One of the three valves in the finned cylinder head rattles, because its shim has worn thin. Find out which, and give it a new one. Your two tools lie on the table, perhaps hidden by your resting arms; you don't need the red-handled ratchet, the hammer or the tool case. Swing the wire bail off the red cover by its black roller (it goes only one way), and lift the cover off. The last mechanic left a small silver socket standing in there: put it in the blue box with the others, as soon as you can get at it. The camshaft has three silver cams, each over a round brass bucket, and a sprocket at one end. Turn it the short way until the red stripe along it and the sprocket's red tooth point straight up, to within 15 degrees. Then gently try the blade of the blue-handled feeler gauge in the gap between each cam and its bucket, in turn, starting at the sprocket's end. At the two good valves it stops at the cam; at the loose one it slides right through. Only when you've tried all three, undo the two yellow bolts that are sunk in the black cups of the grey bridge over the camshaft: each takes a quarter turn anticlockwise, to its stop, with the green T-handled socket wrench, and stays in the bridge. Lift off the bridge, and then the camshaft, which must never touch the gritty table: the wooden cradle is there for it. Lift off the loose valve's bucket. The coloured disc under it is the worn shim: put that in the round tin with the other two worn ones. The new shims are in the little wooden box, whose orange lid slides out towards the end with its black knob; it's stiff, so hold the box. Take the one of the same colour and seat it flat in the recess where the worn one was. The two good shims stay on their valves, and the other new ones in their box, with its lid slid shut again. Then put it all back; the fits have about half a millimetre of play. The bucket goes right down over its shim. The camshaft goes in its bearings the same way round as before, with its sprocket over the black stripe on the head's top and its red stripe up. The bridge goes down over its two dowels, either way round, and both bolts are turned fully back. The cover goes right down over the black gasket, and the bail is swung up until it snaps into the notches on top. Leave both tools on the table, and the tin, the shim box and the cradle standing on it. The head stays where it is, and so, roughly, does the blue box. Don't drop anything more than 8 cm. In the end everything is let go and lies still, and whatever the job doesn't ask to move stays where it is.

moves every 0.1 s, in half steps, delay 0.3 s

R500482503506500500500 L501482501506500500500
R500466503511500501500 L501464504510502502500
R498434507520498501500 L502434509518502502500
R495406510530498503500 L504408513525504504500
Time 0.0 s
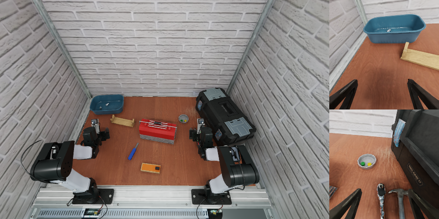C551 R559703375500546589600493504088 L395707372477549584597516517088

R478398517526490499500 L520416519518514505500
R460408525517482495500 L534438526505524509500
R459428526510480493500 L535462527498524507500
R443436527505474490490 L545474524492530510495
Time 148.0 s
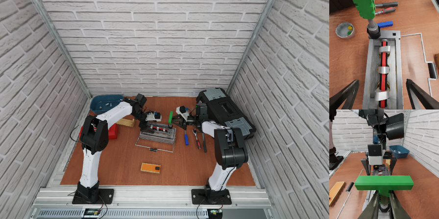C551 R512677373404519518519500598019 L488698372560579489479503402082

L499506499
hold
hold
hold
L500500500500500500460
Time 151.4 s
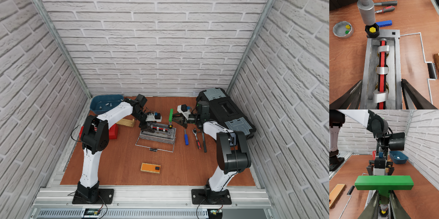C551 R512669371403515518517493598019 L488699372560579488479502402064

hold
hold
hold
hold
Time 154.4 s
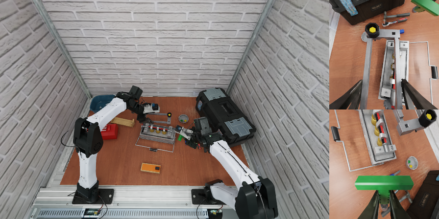C551 R534689348467581548542467584019 L485681382564576510494518402064

R539556460476496465490 L488484586508472488490
R540552461475496466490 L487512584502472490490
R543554458474496465490 L488524589500470492490
R533542465477494472490 L492504572503478492490
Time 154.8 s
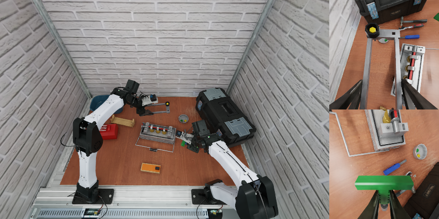C551 R540696344480589542539468587019 L483676393564573523509522403064

R532544461476494470490 L489498572506478492490
R530546459473492470490 L488496573508478490490
R535554452469492469490 L486508580508476490490
R529544458474492475490 L488504567508480490490
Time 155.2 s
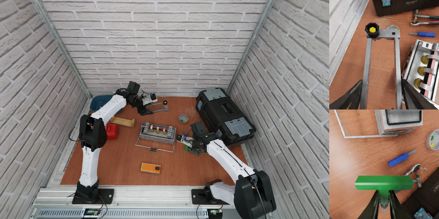C551 R544701341491593534536471589019 L481686400561576524520515403064

R526540460474492477490 L485514564505480493490
R520536463474492480490 L487514566505480493490
R522542461470492479490 L486520574506478492490
R517532466475492482490 L487506563509482492490
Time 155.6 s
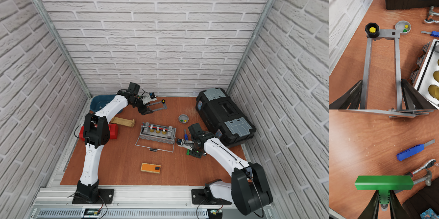C551 R547707337500597525532476592019 L479694407558577527530511405064

R517530466477492483490 L483516556506482492490
R516528464477492483490 L484516554506484492490
R518532460474492483490 L489518556506484492490
R516528461475492485490 L492512551507488493490
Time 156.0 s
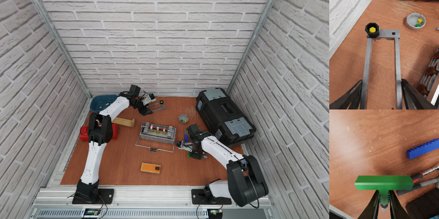C551 R549712335506598517530482594019 L477703412555578528538506408064

R516524464477492486490 L494506541507490496490
R515520465478492488490 L495494534509494495490
R515520465477492489490 L498488534512496495490
R513518467479494489490 L498486531512496495490
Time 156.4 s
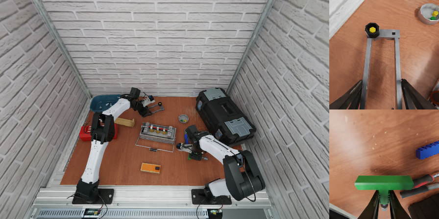C551 R550715333509599511529487595019 L475713415553580527544501410064

R513516467481494490490 L497484532512496495490
R513514467481494490490 L498482531512496495490
R513516467481494490490 L497488527509498495490
R515518465479494489490 L496492525507498496490
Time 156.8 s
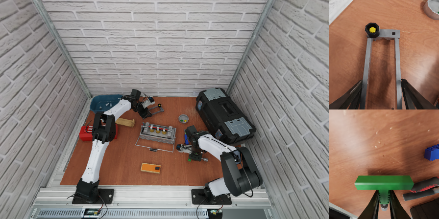C551 R550718332511599507528490596019 L474717416552581527545500411064

R515518465478494490490 L496498522506498497490
R513514467481494490490 L495500518504498496490
R513510470482494492490 L493500517
R511508471483494491490 L494498514
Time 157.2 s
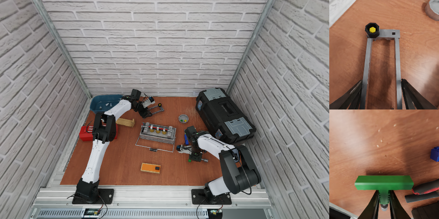C551 R551719331512599505528492596019 L475717417553580528546501411064

R511508471483494491490 L492498512
R511508471485494492490 L492498512
R513506472485494492490 L492498512
R510504475486494494490 L492498512
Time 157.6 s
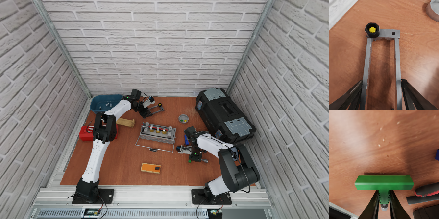C551 R551720330512599503528494596019 L475717418553580528546501411064

R508502479489496494490 L494498508
R505500488494498497490 L497496506
R502500496 L500496503
L501496501
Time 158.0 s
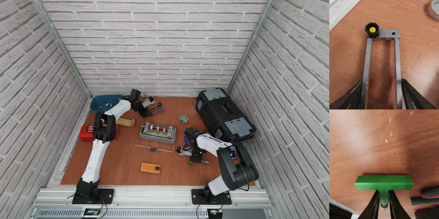C551 R552721327515599498526498597019 L474718419554579529546501411064

L501496501
L501496501
L501496501
L501496501
L501496501
L501496501
L501496501
L501496501
R499500501500500500524 L501496501501500501521
R499500501500500500524 L501496501501500501521
R499500501500500500520 L501496501501500501519
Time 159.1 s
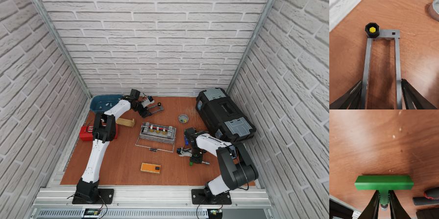C551 R552721327516599496525499597019 L474718419554579529547501411064

L502504496
L500508494
L499508493
R497490508507500502500 L497492494500502500500
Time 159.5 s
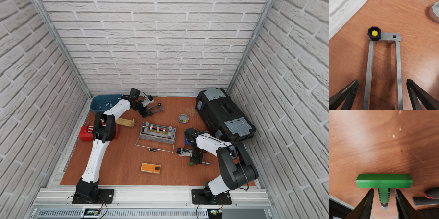C551 R552721327516599496525499597042 L474716420554579531547503412084

R493480517514500506500 L497476494503502500500
R487458528526500511500 L512436489508506500500
R482438537537500515500 L526398482516510499500
R478442536536500516500 L533376468518516502493
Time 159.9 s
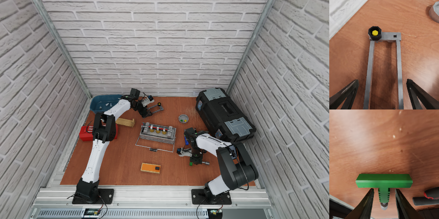C551 R552721327516599497525499597042 L474716420553579531547503412084

R474456528530500516500 L541364455521520503493
R473470524525500515500 L541376444518524505500
R479480519518502514500 L525422453510518508500
R468480518519500518500 L518444446505518512493
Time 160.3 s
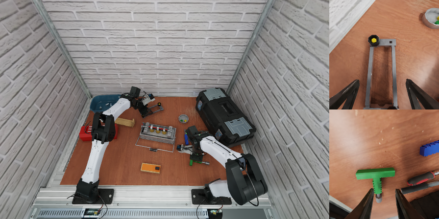C551 R550713331510599512525485596042 L476708419554577533544507411080

R455480519520500522500 L518452436504520513493
R444476521525498528500 L522436423505526514500
R454478520521500524500 L522434437507522510500
R451476520521502527500 L522432432509524510493
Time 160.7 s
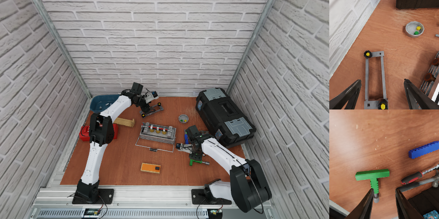C551 R547710333505598521524479595042 L482697412555578531535513407071

R445472520522500531500 L518440427508526512493
R437466519525498534500 L517440415506528516500
R449470519521500529500 L512450430505522512500
R445466520522500531500 L511456423504526513492
